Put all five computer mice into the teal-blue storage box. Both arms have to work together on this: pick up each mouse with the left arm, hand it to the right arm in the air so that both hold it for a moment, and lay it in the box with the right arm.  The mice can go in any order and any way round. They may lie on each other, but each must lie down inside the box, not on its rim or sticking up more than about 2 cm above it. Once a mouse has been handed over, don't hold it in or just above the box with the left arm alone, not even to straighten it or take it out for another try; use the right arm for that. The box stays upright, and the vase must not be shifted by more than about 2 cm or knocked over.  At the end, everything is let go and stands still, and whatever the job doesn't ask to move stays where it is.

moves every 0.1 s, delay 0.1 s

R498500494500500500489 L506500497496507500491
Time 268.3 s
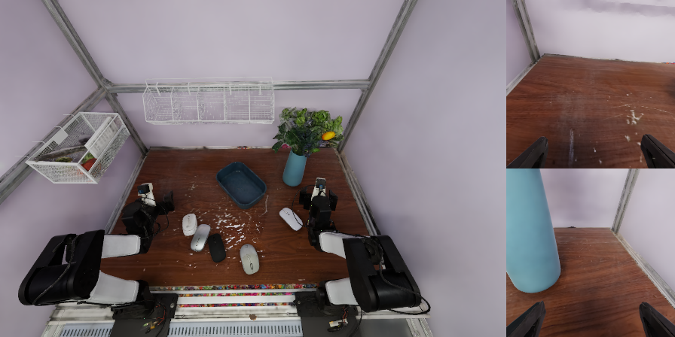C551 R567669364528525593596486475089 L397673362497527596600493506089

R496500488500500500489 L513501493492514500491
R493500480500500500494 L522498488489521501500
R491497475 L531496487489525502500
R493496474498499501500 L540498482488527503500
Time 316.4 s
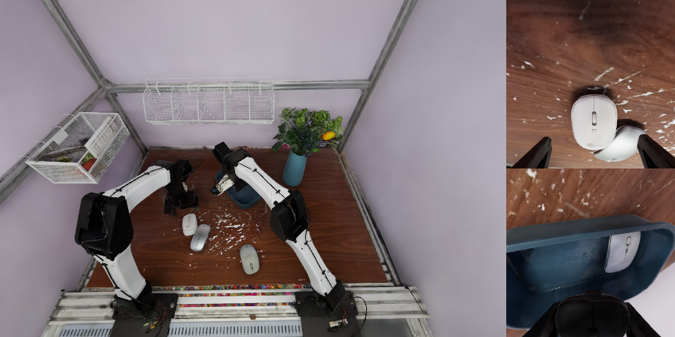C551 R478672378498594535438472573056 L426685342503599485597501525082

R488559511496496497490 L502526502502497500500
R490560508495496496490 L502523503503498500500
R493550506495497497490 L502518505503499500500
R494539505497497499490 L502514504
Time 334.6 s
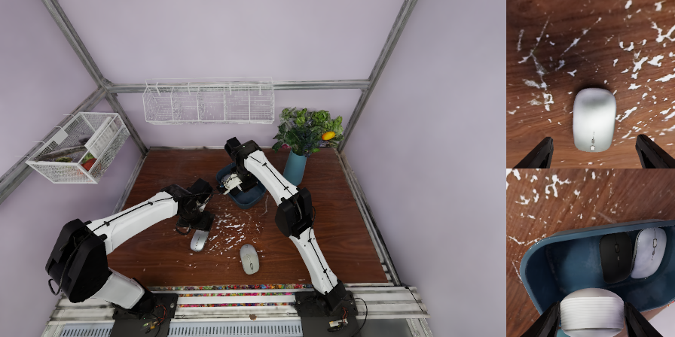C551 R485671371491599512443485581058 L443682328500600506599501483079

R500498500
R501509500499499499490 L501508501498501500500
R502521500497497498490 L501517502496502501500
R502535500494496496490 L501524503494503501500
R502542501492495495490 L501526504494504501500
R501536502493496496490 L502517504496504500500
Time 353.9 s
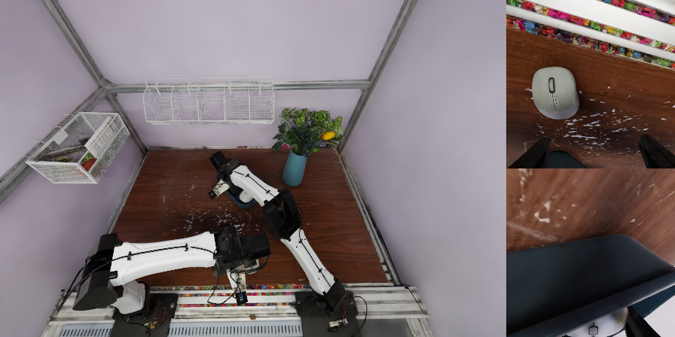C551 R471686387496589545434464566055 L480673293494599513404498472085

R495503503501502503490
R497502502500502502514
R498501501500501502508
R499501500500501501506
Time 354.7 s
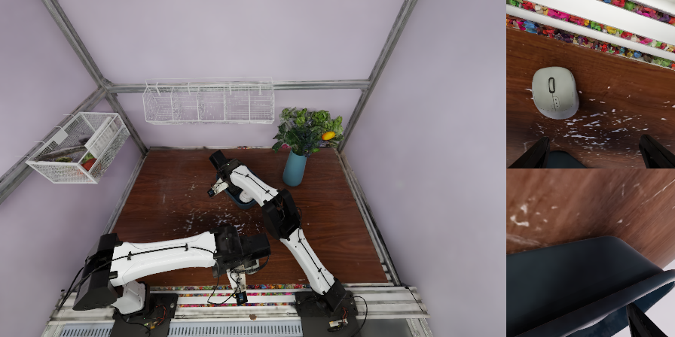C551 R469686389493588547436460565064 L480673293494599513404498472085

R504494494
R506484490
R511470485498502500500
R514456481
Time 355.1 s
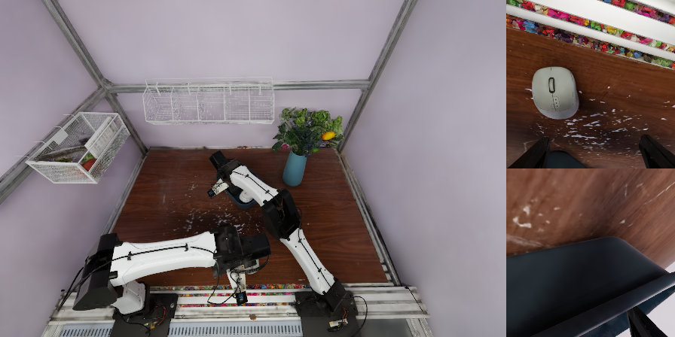C551 R470686388494589546436461567064 L480673293494599514404498472085

R514449481499503500500
R518447476500508501500
R523453470499514500500
R525462470498515499500
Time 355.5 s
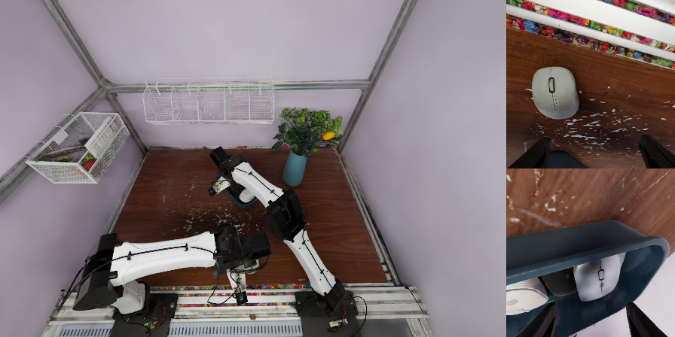C551 R473678384495590544439463569064 L480673293494599514404498472085

R528470466498518498520
R530477462497520498520
R527483465497517498511
R528481466498520499500
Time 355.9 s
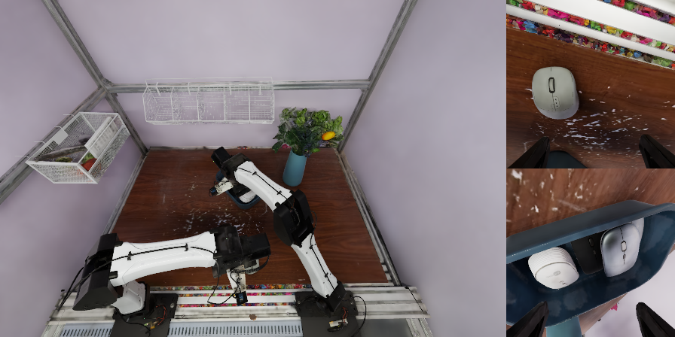C551 R482672374504592540452467581083 L480673293494599514404498472085

R530481465499522499500
R533483462498525499500
R532483461498527499500
R530483464498528500500
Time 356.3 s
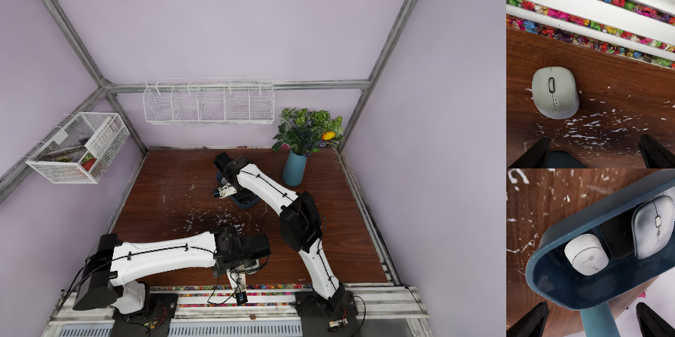C551 R489671365512593534471471591083 L480673293494599514404498472085

R530484465497528500500
R529486465496528500500
R528486466496528500500
R526486467496528501500
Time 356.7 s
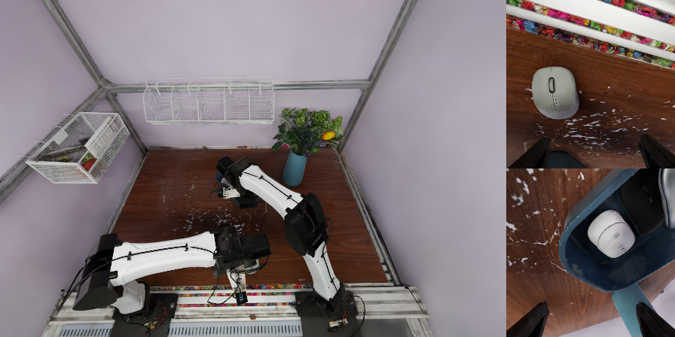C551 R495670358519594527494474596083 L480673293494599514404498472085

R525487467496528502500
R524487468496528503500 L507504500
R522487469495528503500 L513508500
R521487472495528503500 L519511500
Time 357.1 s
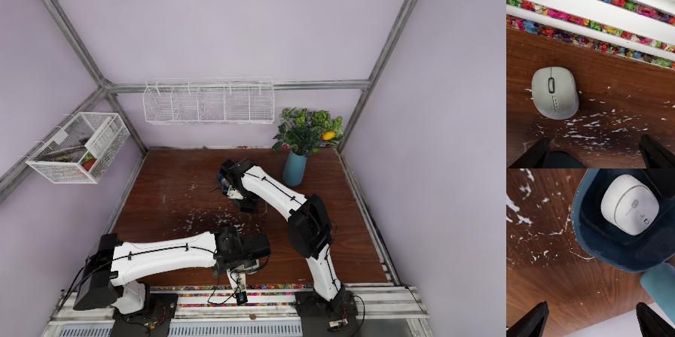C551 R502670349524596517523477595083 L480674293493599513404497472085

R521488473495528503500 L524509501
R520488474495528504500 L527505502501500496500
R518488474496528504500 L526504502501499495500
R516487475496528505500 L524504502501499496500
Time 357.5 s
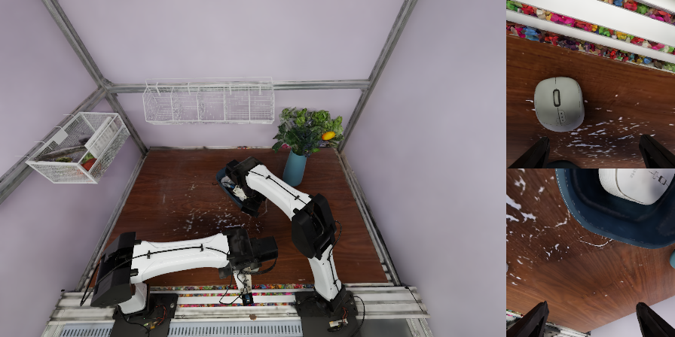C551 R506669344524597507549482586083 L484678293491599513404494472085

R515488476496528505500 L522505501501499496500
R514488477497528505500 L522504501501499496500
R514488478497528505500 L521503501501499496500
R513488478497528505500 L520502501501500496500
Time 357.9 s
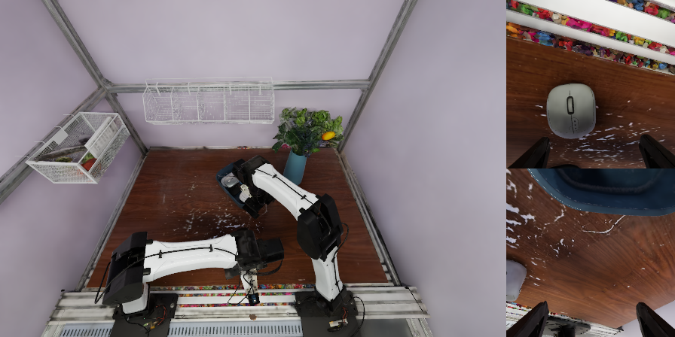C551 R509669340519598498571487569083 L488680293491599513404495472085

R511488480498528505500 L519503501501500497500
R510489481498528505500 L517503501500500497500
R509489482498528506500 L517502501500499497500
R508490483499528506500 L514500501500499497500
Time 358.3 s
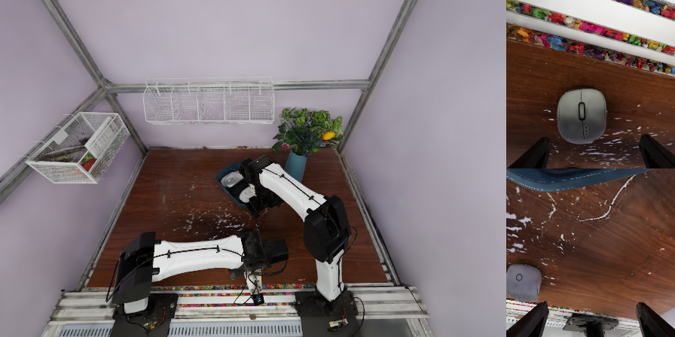C551 R512669336513599492588492547083 L492682293491599513404495472085

R507490486501528506500 L512499501501499497500
R505490487502528506500 L509498500500499497500
R504490489502528507500 L509498500500500497500
R503490492502520505500 L508498500500500497500
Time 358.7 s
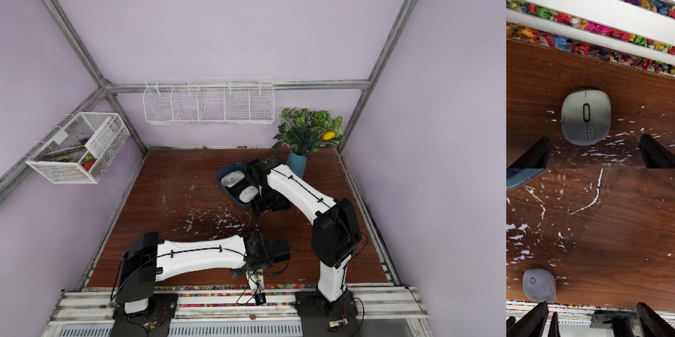C551 R514668333506599489598497521083 L493682294491599513404495472085

R502491494502512504500 L508498500500500497500
R500492495501506502500 L508499500
R501493494 L506499499
R502492494 L503500499
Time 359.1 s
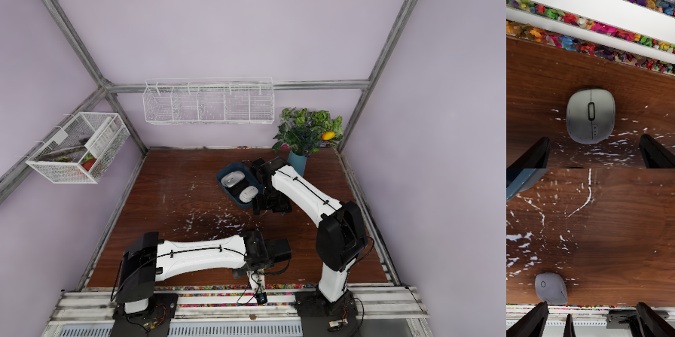C551 R514668333501599489600500508083 L494682294493599513404497472085

R503492495
R503493495
R503495495
R503498495
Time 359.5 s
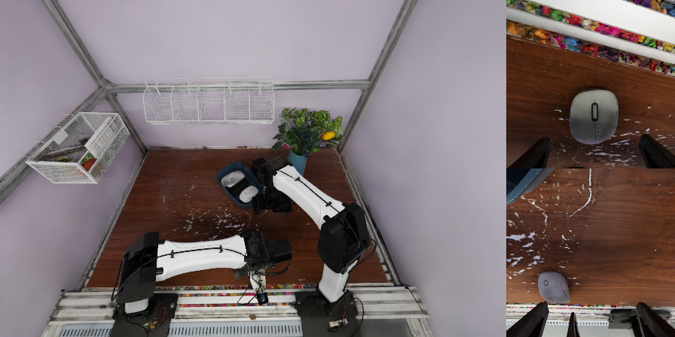C551 R514666332500600491600501506083 L495682294494599514404498472085

R502500496
R501501498
hold
hold
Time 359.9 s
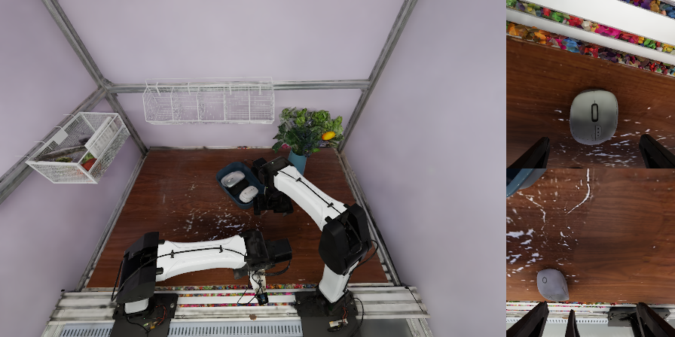C551 R515666331500599490600500506083 L495682294494599513404498472085

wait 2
L499510500
L499519501500499500500
L499529501
L499533502500498501500
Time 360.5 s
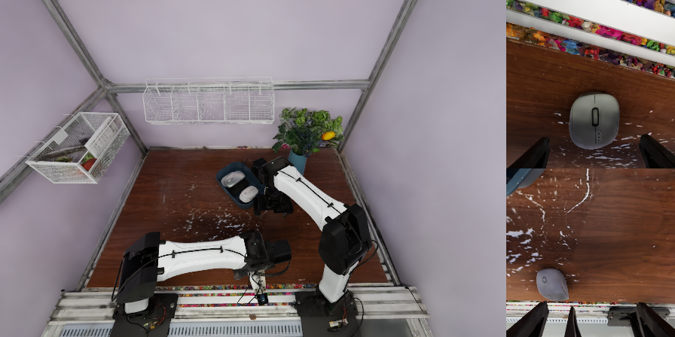C551 R515666331500599490600500506083 L495684294494599513404498472085

L501530503
L501525504
L501519504
L500515504
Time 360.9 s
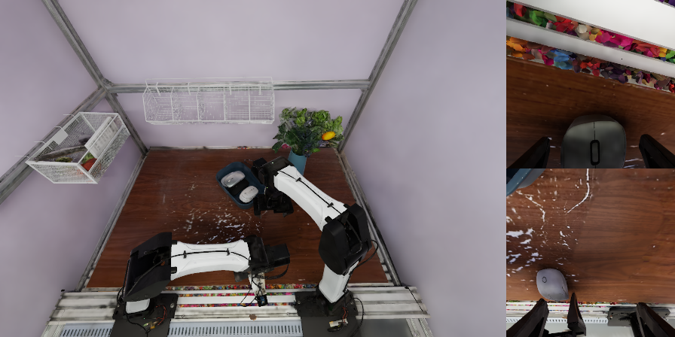C551 R515666331500599490600500506083 L495693293493599513404497471085

L499511504501500499485
L498508504501500500485
L497505503501500501492
L498503503
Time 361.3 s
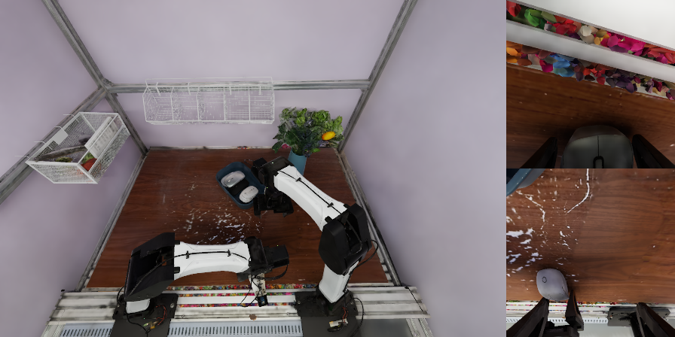C551 R515666331500599490600500506083 L495695293495599513404499471071

L497503503
L497503503
L497503503500500501465
L497503503500500501465
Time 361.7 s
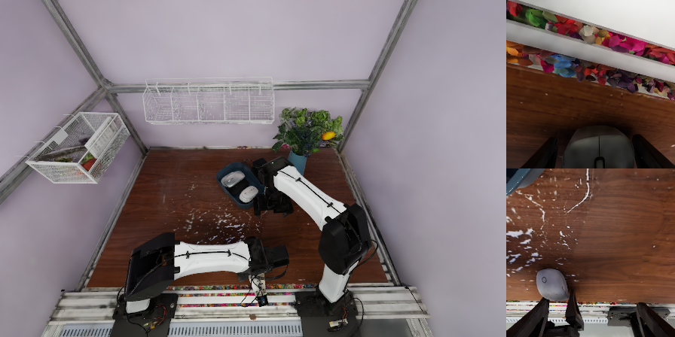C551 R515666331500599490600500506083 L495695294495599513404499471065

L497502502500500501477
L497502502500500501477
L497502502500500501477
R490496501 L498491500
R480493502 L498480499
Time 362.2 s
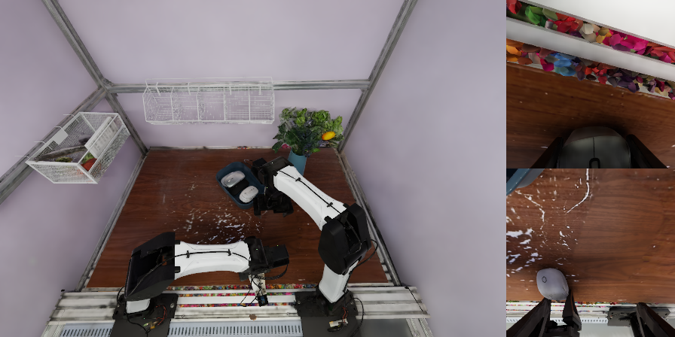C551 R515666331501599489600500506083 L495695294495599513404499471059

R471491502501500501500 L499468498
R466491497 L501456497501501500490
R468492492499501501505 L501451499502502499490
R470493490499502501505 L496450501503504499490
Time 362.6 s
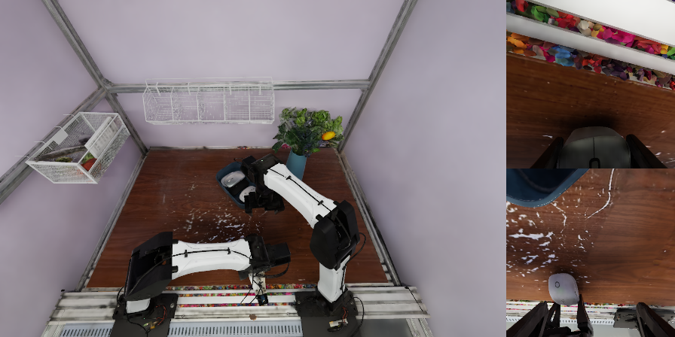C551 R505664333499600492600501509084 L495691294492599512404496471059

R475494489498503500500 L490453507503505499490
R477495488498503500500 L488455511504506498490
R479496488499503500500 L487461514504506498490
R480497488499503501500 L487466516504506498490
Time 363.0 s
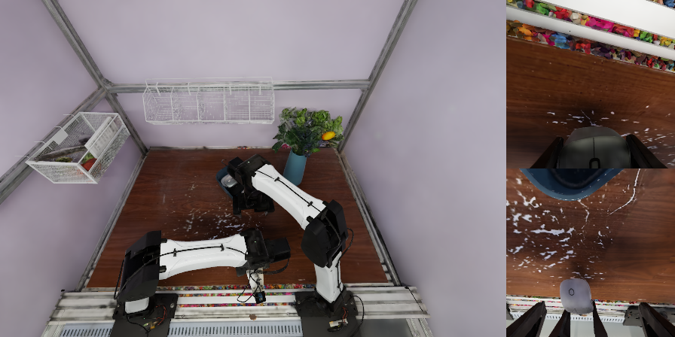C551 R496662330499600491600502509087 L492683296491599513403495474059

R482497489 L488470516505507498490
R483498490 L489473515505508497490
R485499491 L489476513505508497490
R486499490 L489479512504508498490
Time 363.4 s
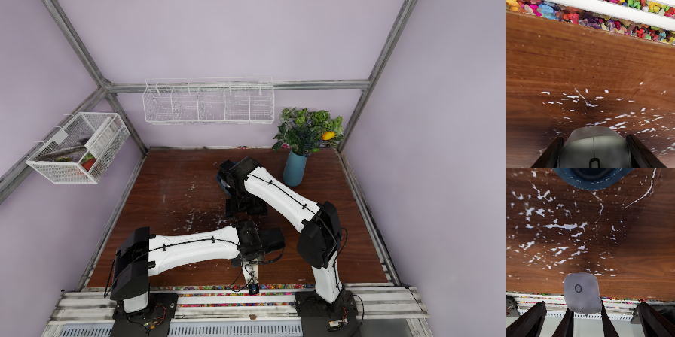C551 R491662327498600491600503508087 L489678301492598516402495479059

R487499491499502501500 L492481512504507498490
R489499492 L494482511505507497490
R492499494 L495483507504506497490
R492499495 L496482506505506496490
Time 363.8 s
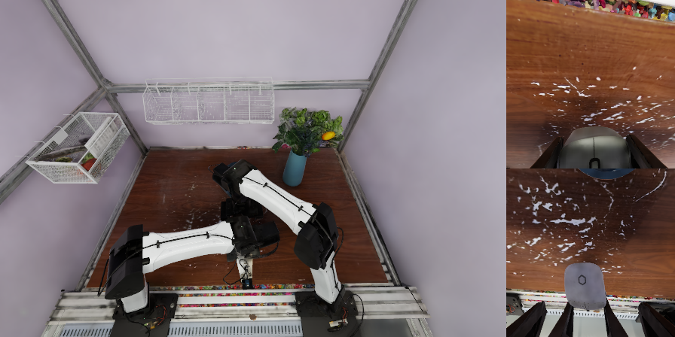C551 R487662325497600491600504508087 L486678304491598518401494484059

R491499495 L498482507505506496490
R492499495 L498482507505505496490
R492499494500501501500 L498483508505505496490
R493499494 L498483508505505495490
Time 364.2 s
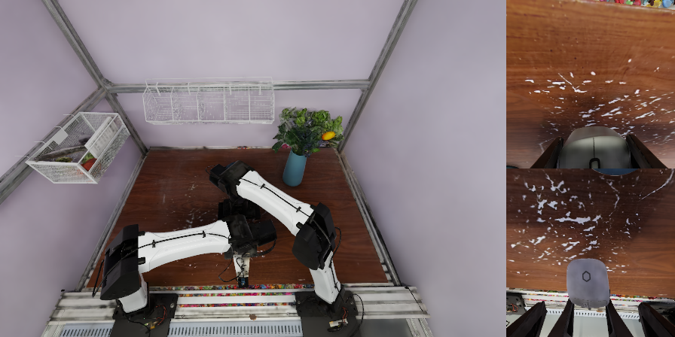C551 R485662324497600491600504508087 L484677306492598519401494488059

R494499496 L499483506504504496490
R495499497 L501482505504503495490
R496499498 L503483503504502495490
R497499499 L503483502504502495490
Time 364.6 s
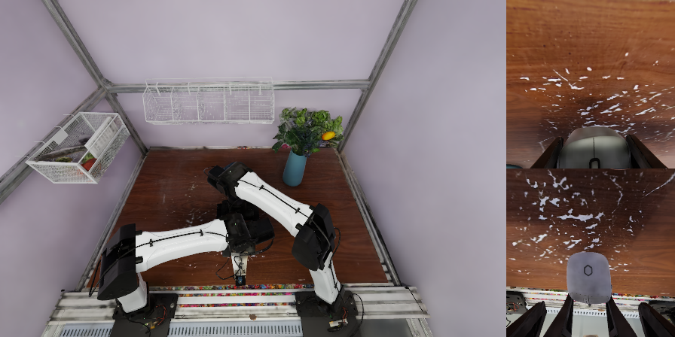C551 R484662323497599491600504507087 L483677307492598520401494491059

R497499499 L502483502504501496490
R497499499 L502483501503501496490
L502486501503501496490
L501490500
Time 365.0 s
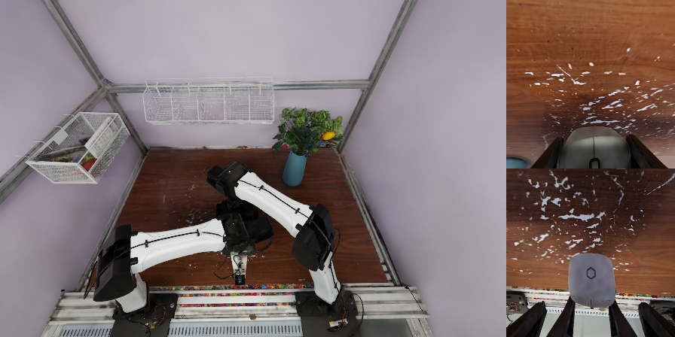C551 R484661323496599491600505507087 L483675308495597523400497492059

L501495500
hold
hold
hold
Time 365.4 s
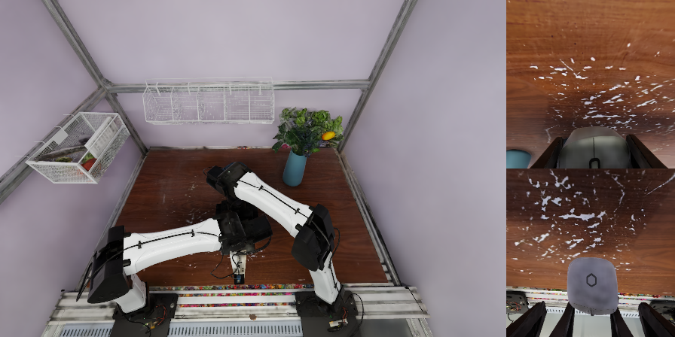C551 R483661322496599491600505507087 L483673308497597524400499492059

R500510500499499499500
R499520500498499497500
R499527500497498495500
R500532499496497494500
R501528498497498495500
R502523497499498497500
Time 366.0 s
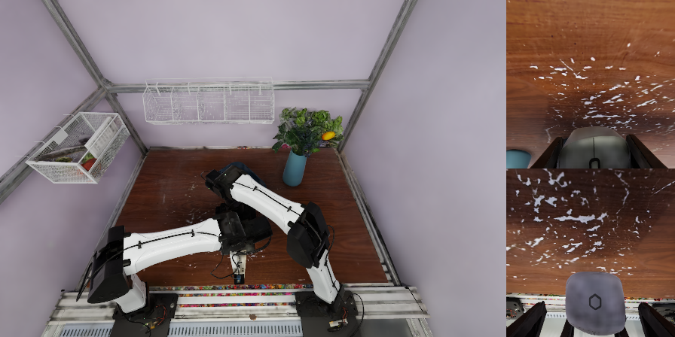C551 R482668323500599488600501507087 L483673308497597524400499492059

R502514498500498499484
R502508499500498499484
R502503500501499500491
R503503499
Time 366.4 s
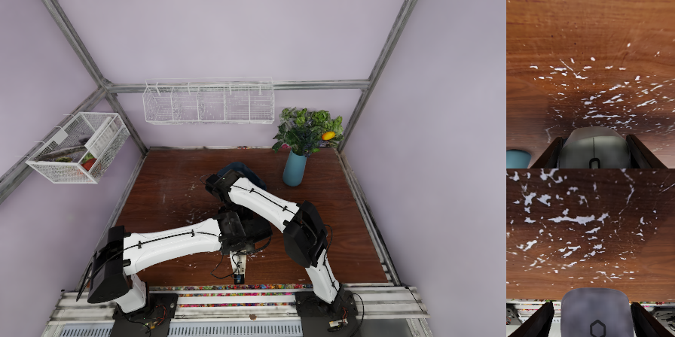C551 R482672322501599487600500508072 L483673308497597524400499492059

R503503499
R503503498
R503500498500499499464
R502499499500499500464
